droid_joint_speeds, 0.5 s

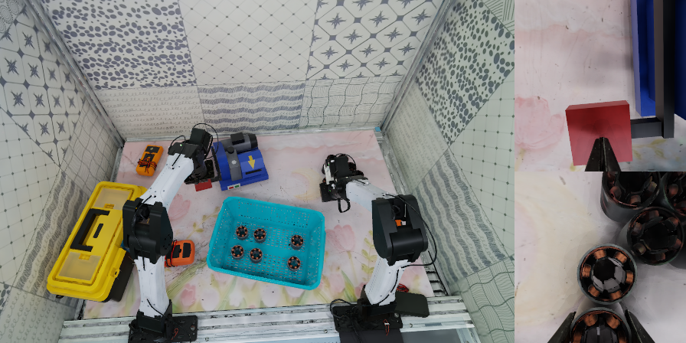R joints 6 107 64 -21 4 1, 425 -273 27, 43 -2 -90, 6 -100 5, 43. L joints -16 121 109 -61 -8 -22, 466 198 114, 29 5 -96, 13 -99 -1, 2. Camera -108 22 995, 56 -2 -83, -6 -100 -1

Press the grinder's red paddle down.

[0.00, 0.00, 0.00, 0.01, 0.01, 0.00, 0.66, 0.00, 0.00, 0.00, 0.00, 0.00, 0.00, 0.98]
